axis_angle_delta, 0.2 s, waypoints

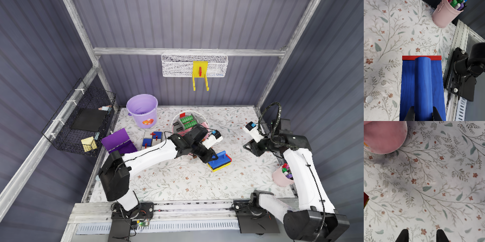R 238 -271 230, 47 34 -82, 56 -83 -3, 28. L 188 -101 216, -1 -77 -64, -84 -34 43, 16. Camera -141 71 878, 64 -2 -76, -2 -100 1

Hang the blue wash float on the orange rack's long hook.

right position: 0.1 0.0 0.1; rotation: 0.60 -0.25 0.76 0.9; gripper: 2.8
left position: 1.3 0.8 -0.4; rotation: -0.34 -0.56 -0.75 0.5; gripper: 0.0
